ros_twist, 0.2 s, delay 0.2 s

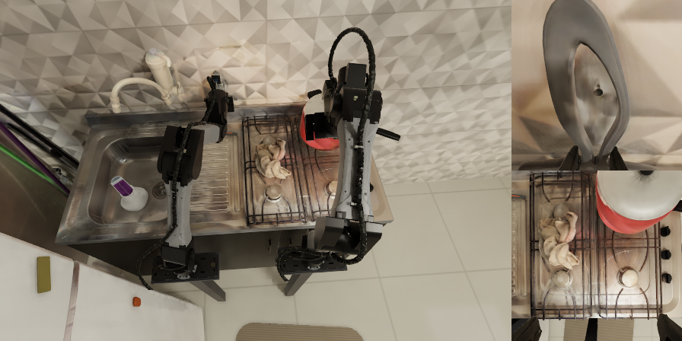R 274 -237 344, 45 2 -89, 1 -100 -2, 93. L 622 74 178, 98 0 -22, 0 -100 1, 25. Camera -186 -29 945, 50 -1 -86, -6 -100 -2

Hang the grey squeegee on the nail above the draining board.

right_twist: {linear: {x: 0.000, y: 0.000, z: 0.000}, angular: {x: 0.00, y: 0.00, z: 0.00}}
right_gripper: {position: 0.093}
left_twist: {linear: {x: 0.001, y: 0.000, z: -0.004}, angular: {x: 0.00, y: 0.00, z: 0.00}}
left_gripper: {position: 0.000}
